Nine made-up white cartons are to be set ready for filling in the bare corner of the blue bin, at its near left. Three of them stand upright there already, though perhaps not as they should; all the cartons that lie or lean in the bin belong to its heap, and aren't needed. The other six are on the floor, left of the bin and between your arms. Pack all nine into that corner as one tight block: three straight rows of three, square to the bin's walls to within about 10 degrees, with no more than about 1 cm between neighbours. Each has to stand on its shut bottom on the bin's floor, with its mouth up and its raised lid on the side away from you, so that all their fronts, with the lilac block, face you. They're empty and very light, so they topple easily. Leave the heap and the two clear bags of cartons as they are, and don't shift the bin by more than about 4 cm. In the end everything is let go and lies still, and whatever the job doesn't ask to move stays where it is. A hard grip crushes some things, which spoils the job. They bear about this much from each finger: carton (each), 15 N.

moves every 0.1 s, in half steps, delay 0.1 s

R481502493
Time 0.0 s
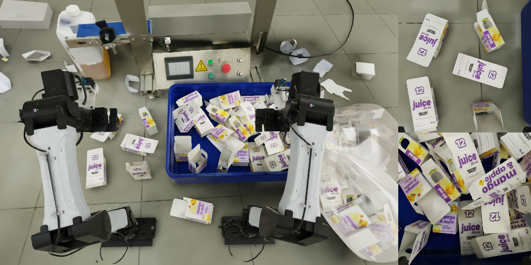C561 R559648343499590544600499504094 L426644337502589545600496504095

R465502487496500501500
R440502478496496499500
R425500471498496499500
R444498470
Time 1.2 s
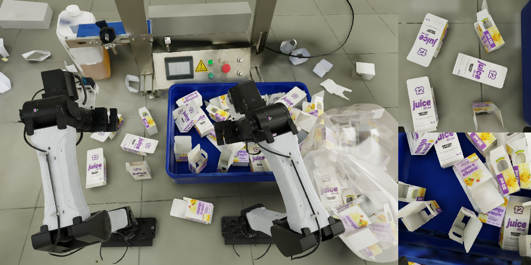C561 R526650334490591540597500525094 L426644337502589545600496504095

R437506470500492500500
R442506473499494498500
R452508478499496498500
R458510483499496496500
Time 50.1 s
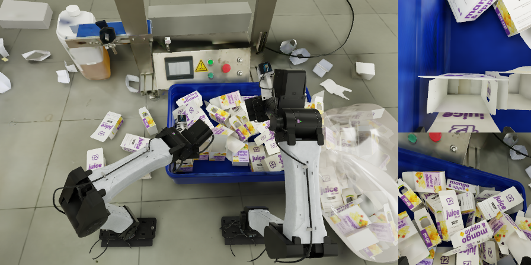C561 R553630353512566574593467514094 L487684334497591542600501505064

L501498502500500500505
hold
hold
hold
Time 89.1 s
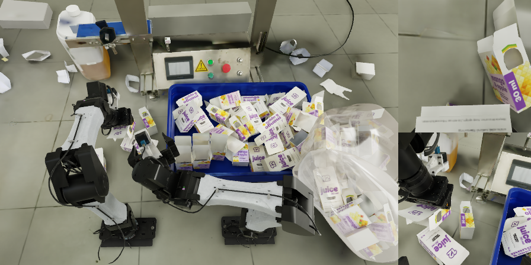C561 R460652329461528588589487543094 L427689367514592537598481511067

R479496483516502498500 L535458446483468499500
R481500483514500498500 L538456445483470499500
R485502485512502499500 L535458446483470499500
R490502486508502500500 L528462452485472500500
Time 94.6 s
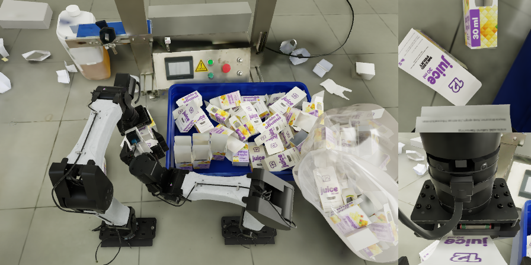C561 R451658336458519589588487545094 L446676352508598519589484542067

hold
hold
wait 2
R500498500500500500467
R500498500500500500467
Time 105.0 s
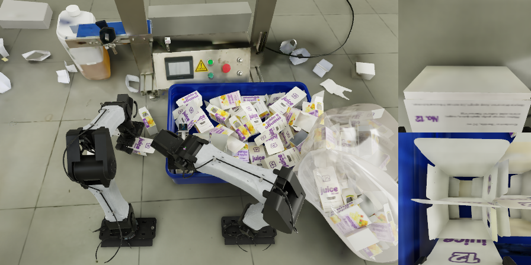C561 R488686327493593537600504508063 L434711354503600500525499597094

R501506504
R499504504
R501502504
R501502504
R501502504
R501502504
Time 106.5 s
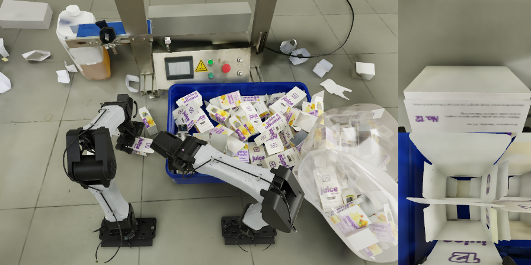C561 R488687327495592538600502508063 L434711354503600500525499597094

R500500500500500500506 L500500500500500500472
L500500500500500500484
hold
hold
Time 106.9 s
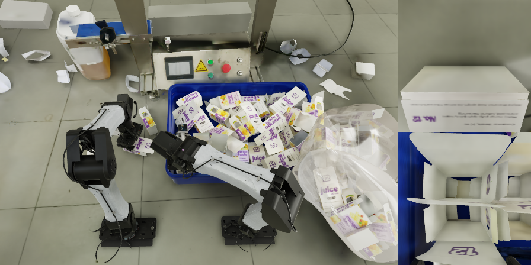C561 R488687327495592538600502508068 L434711354503600500525499597067

hold
R503494497
R507488494497500497500
R510474493
R512460492496500495500
R507436496 L500492494498500499500
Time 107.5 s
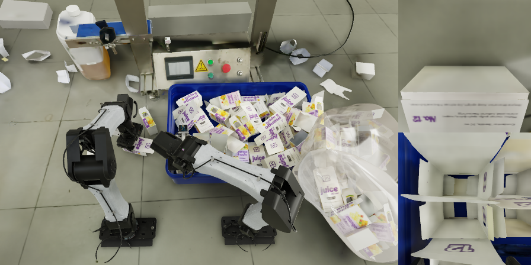C561 R489686327497593537600500508068 L434711354503600500525499597067

R505422496499498496500 L501482487496500499500
R509418495501492498500 L502464485493502498500
R513420494505486495500 L505444482493502496500
R523424491509478493500 L510420483495504489500
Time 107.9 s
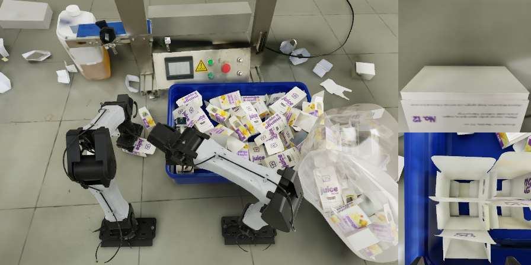C561 R488675327495592538600501509068 L434711352503600497525502597067

R524418491513472494500 L515402487501506483500
R530414489516466498500 L528388482505508474500
R534408486519464501500 L535380476507508467500
R535408486523460500500 L546376470507506460500
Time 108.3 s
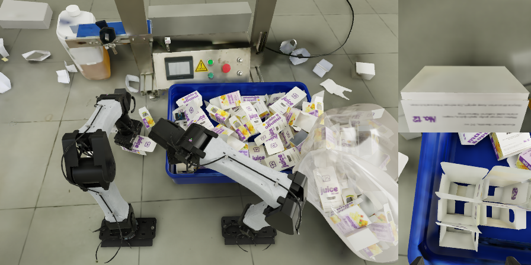C561 R490666326493590542598498522068 L436700351509599495528502596067

R537410485523458500500 L555378466506506457500
R534420486523458500500 L567386466506508457500
R532428487523460500500 L574396467507508459500
R528440488519466501500 L568408470506506463500
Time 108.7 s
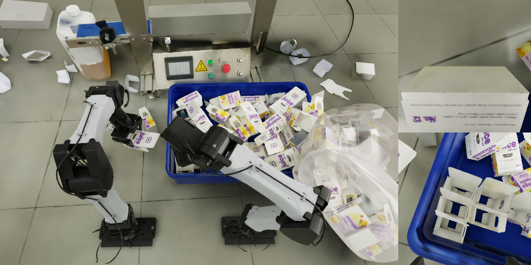C561 R494655324483586549591495540068 L442686347525597496530496595067

R527444486519466501500 L573412473508506462500
R525448487519466501500 L580412475510508462500
R524450483517466501500 L581412477510508462500
R522452481518466503500 L585412476512508461500
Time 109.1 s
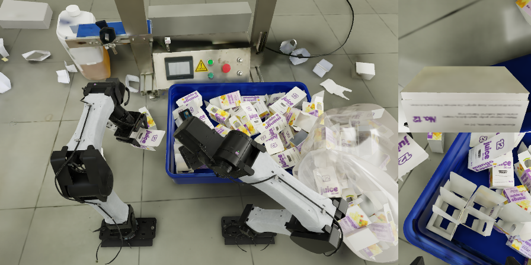C561 R498647322476581554584489553068 L451677344539592495532491594067

R521454479518466503500 L589414477512508461500
R519458478516466504500 L589418477512506461500
R516460477516464504500 L591418478511506459500
R514460477518464503500 L592420480511506457500
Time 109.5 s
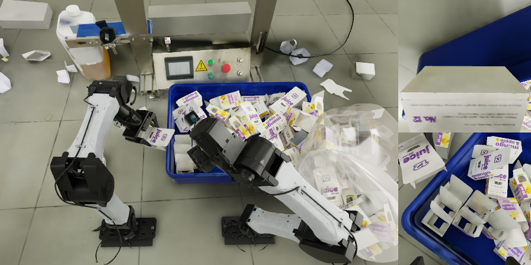C561 R502641320469576557576484563068 L463669340552585494536485592067

R512464476518464503500 L590424481511506459500
R511462474518464505500 L593428482511508457500
R511462474518464505500 L595430483513508457500
R506462476519466507500 L588438487511508459500
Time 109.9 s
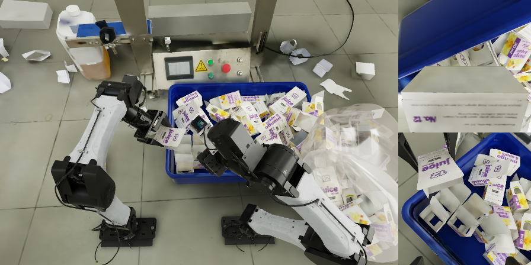C561 R506637317462572558566478572068 L475664337564577492538479590067

R505462474521466507500 L591446482509510458500
R504462472521464507500 L592452480506510457500
R501464475519470507500 L578456482507510460500
R501464473519470507500 L579454479507510459500
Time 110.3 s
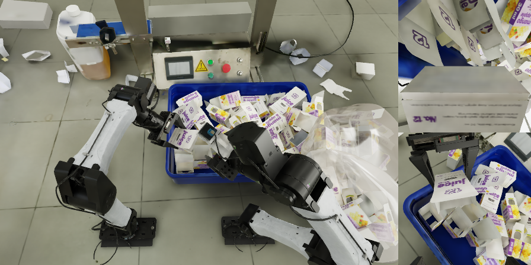C561 R510632314454567559557471577068 L488661333573567487540474588067

R499464473519470507500 L577452478507512459500
R497466476517474510500 L565456479507510465500
R497466476517476510500 L559452479507510467500
R493468475517476510500 L551452481505508467500
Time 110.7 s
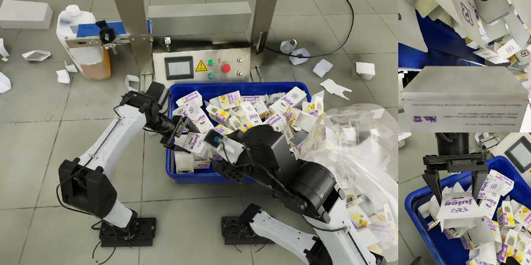C561 R512630311449563559549465580068 L498661330579559481542470586067

R494470479515478510500 L546452479506508469500
R495472481513482511500 L540454480504508472500
R494474485511484509500 L532452482506506476500
R490476486511486509500 L527452484506506477500
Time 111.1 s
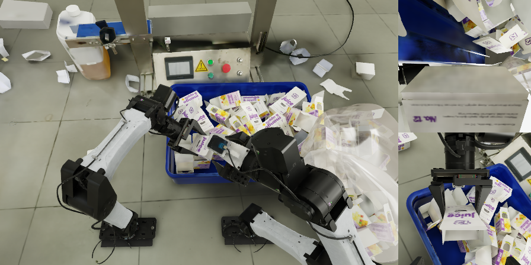C561 R513628309446560559545462581068 L503660327582553478543469585067

R490476488509488510500 L522452483506506477500
R492476488509490510500 L520452482506506477500
R494476487510490512500 L520452482507506479500
R494476487510492512500 L519452480507506479500
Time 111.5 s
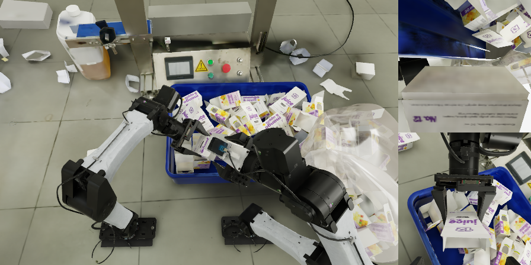C561 R513628309445560558542460581068 L506659326583550476544468584067

R495476489508492512500 L516454483507506479500
R493478490507492510500 L511456487505504482500
R491478492507492510500 L508458491505504482500
R491478490507492510500 L508460491506504484500
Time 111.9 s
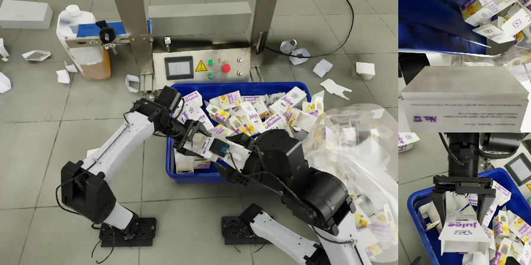C561 R513628308444559559542459581068 L507658325584549475544467584067

R491478492507492510500 L508460491506504484500
R491482492505494509500 L506460492506504484500
R495486495504496505500 L506464492506502486500
R497492497 L505472495505502490500
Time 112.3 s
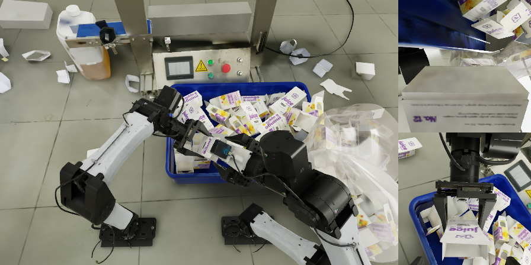C561 R512626307441556558541459581068 L508656324585546475543465583067

R499494498 L504484499504500493500
R499496498 L502496501
hold
R502496499 L498504501
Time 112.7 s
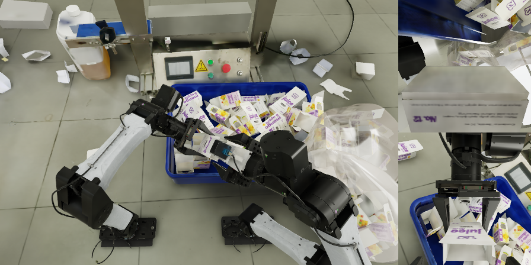C561 R512625307440555558541459582068 L508653324587543476542461582067

R504496501 L498504501
R505498503 L498506501
R502498501 L498506501
L498504501
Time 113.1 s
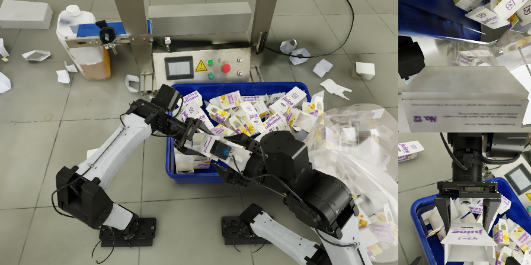C561 R512625307439555558540459582068 L508653324587543476542461582067

hold
hold
hold
hold
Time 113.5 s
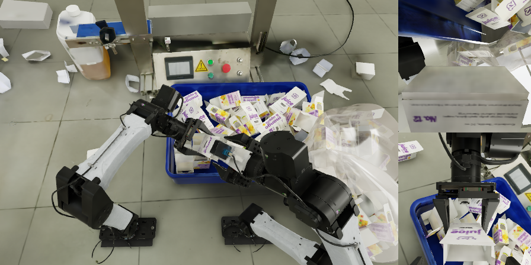C561 R512625307440555558541459581068 L508653323587543476542461582067

hold
R493504506501496502526
R487506512504494505526
R482520524503494503513
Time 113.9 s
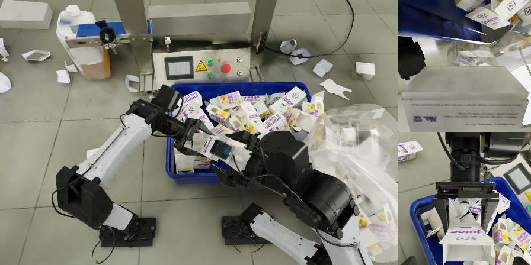C561 R512625307440554559542459581087 L508653323587543476542461582067

R477534527501492502500
R479530523500492500500
R480528518500492500500
R482524516501492502500
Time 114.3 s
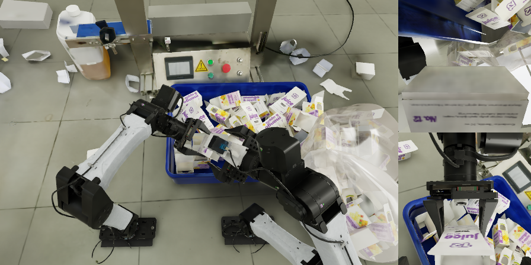C561 R511629311440554559543459580093 L508653323587543476542461582067

R484528515
R487526514
R488518508500494500500
R490518507
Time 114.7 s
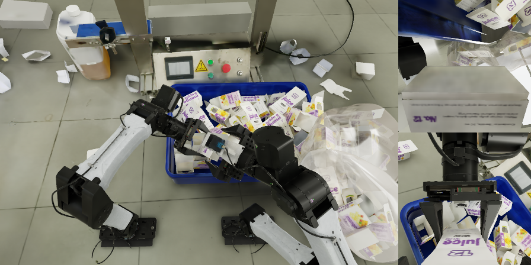C561 R510632314439553559543460581093 L508653323587543476542461582067

R490522507499496498500
R491528507
R491528507497496497500
R493522506
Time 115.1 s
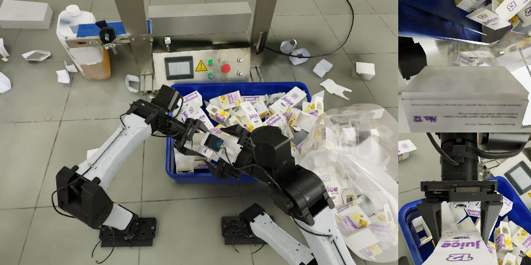C561 R509633315439553559543460581093 L508653323587543476542461582067

R495516505
R495514504
R494514502
R494516502
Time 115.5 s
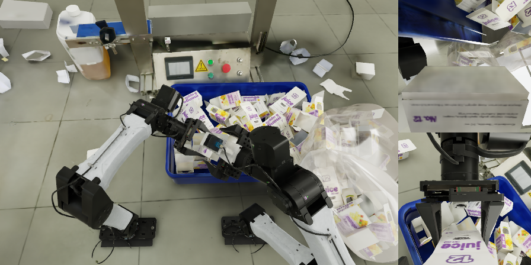C561 R509634315439553559543460581093 L508653323587543476542461582067

R497516503
R496514501
R496508499
R498502499
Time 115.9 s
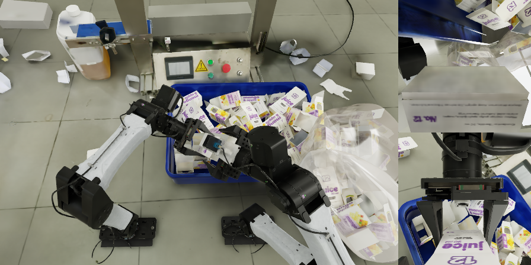C561 R508635315439554558542460581093 L508653323587543476542461582067

R498502501
hold
hold
hold
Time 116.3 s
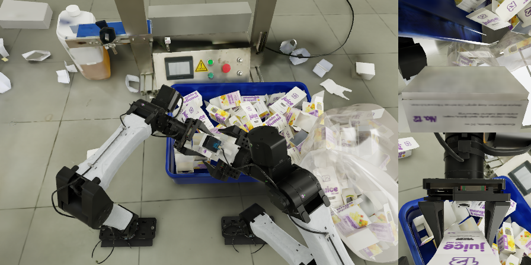C561 R508636315439554557541460582093 L508653323587543476542461582067

R500502500499500498467
R500502500499500498467
R500502500499500498483
hold
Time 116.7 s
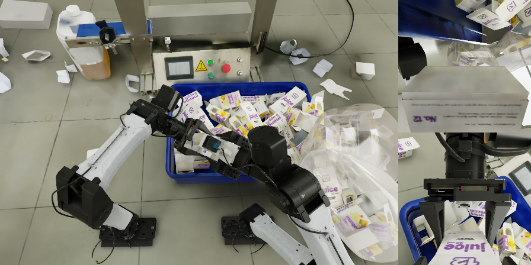C561 R508636315438554557541460582063 L508653323587543476542462582067

hold
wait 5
L500500500500502500527
L499500498500502500527
L499500498498502501516
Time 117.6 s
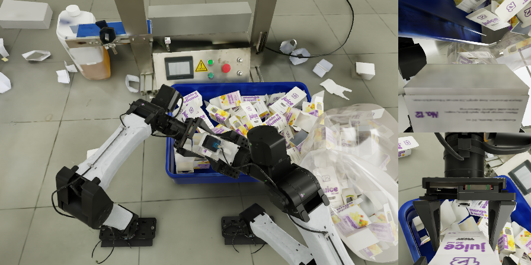C561 R508636316439555558541460582063 L508653324587543476542461582086

R501496498 L501506498
R501496498 L502506499
R501496498 L502506501
R499494496 L486502496496502501500
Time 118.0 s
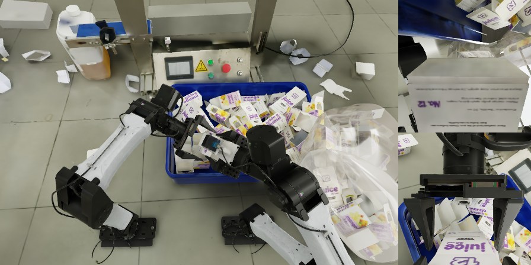C561 R508636316440555558541460582063 L508653323587544476543461582094

R499494496 L474496489494506502500
R499494496 L455484494496506501500
R499494498 L440474502498504501500
R504498501497506503500 L431492507505504505500
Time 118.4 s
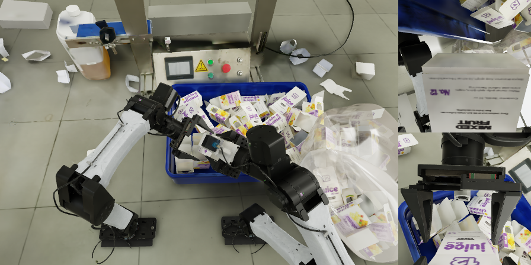C561 R508636316440556557541460582063 L504651323586544474544461581094

R512502505490514503500 L429512506511508509500
R517506510485522504500 L426540502513510517500
R519508515482528503500 L422556504517512522500
R517512516484524502500 L437552499514510521500
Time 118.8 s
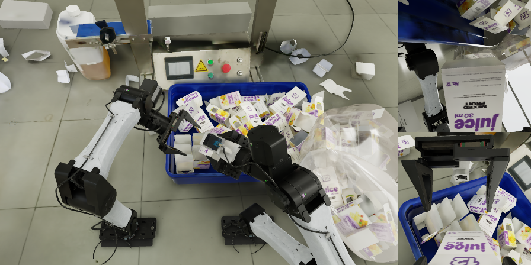C561 R509636316441556558545463581063 L494651327584548476546457577094

R518514518482526501500 L436558495515512523500
R520514519482528501500 L432568494513512525500
R520510519482528501500 L430574495512512528500
R521512521482530501500 L423574493512512528500
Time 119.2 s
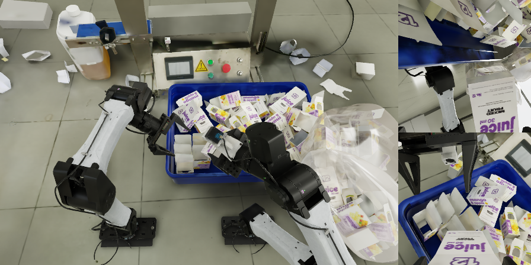C561 R511636317446560559553469579063 L485658328579557479553454571094

R522514519480532502500 L420574490513514530500
R522514519480532502500 L416576489511514530500
R524512518480534502500 L413572485511518530500
R524512518479534500500 L410568482511520530500
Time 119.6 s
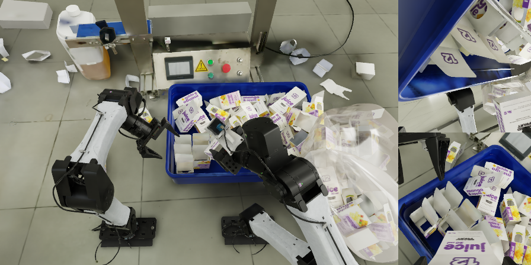C561 R513637320453565560563476574063 L475667329571568480561455565094

R524512518479534500500 L407566481509520531500
R521512515484528501500 L430552480503516524500
R520514513485528500500 L429548479503518524500
R520514513484530501500 L421548477501518525500
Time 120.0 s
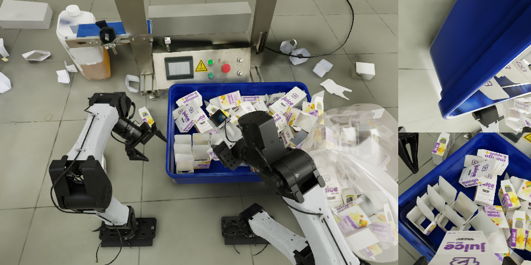C561 R515638322460570560572483568063 L464674329561576481570458557094

R521510515484532501500 L407554474499520527500
R519510515485526500500 L424546476498516521500
R518512513485526498500 L424542474496518522500
R520512513485528498500 L418542474496520524500
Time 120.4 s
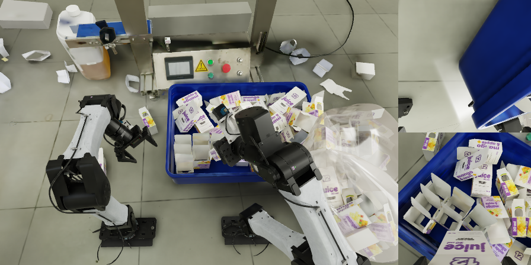C561 R517639324466573559579488560063 L453680328553583481577463551094

R520510513483532499500 L405544473497520526500
R519512509487526499500 L423538472494518523500
R519514509485528500500 L423536472494520523500
R522514510485528498500 L418534474494520523500
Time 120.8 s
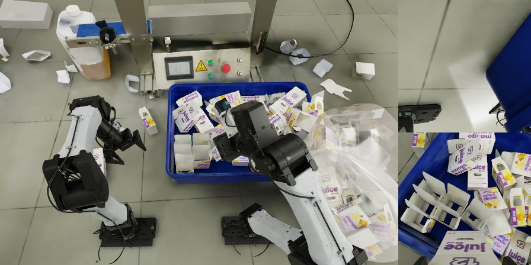C561 R518640326472578557585492552063 L442683327543588479584469545094

R522512512483532499500 L403538474494520524500
R519508509489526499500 L424530476495516520500
R519512509487526498500 L424528476495518520500
R521514509485528498500 L420528475493518521500
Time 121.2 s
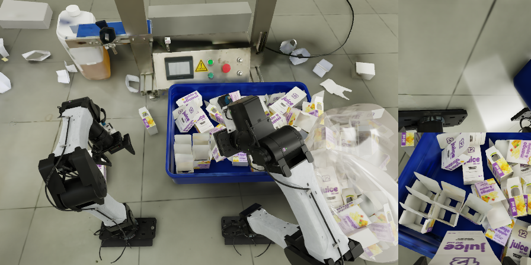C561 R520641328477581554590496543063 L430687325534591478589476539094

R522510510485530498500 L410530476493516521500
R522512510485532498500 L404530476494518523500
R522514510484530496500 L404526477494520523500
R521514509484528496500 L415520479496518522500
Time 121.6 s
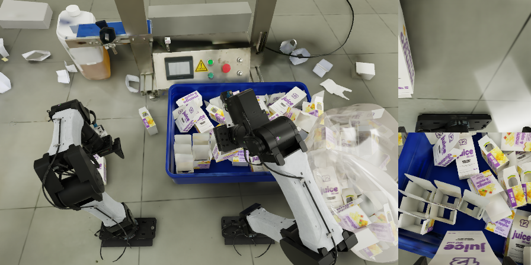C561 R521642330483585550594500533063 L418690324525594476593484534094

R521512507486526496500 L422516483495516520500
R520512505489522497500 L432512486495514518500
R518510503491520496500 L440510486494512516500
R518510503493518496500 L449510488496510514500
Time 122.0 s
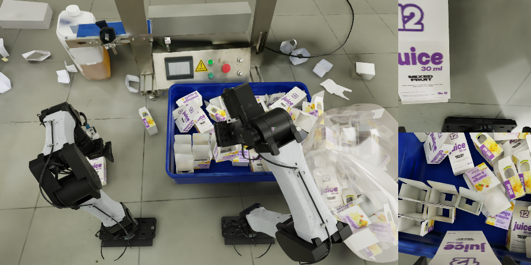C561 R522643331487588547597502524063 L409692322517595475596490528094

R514508504493514496500 L457506487495508512500
R514508504494512493500 L463506488495506512500
R514508506494512493500 L466506489495506510500
R512508505496510495500 L468506488495504510500
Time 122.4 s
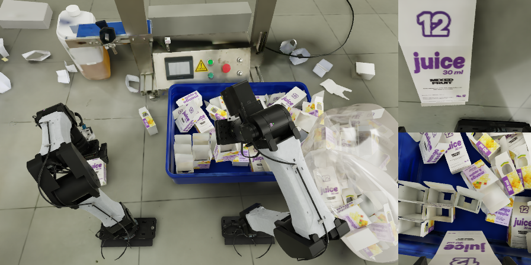C561 R523643332489589545598503519063 L404693322513596475597493524094

R512508505496510495500 L468506488495504510500
R512506505496510495500 L466504489495502510500
R512506505496510495500 L472504489496502507500
R514508504496508493500 L476504490496500507500
